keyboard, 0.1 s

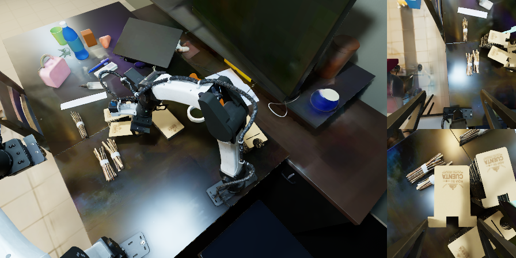R -212 648 424, -45 89 -7, -9 3 100, 88. L -419 464 192, -25 89 40, 83 -2 55, 94. Camera 767, 1 85 53, 100 -1 0

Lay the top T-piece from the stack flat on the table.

R> d5 f4 s13 e4 x11
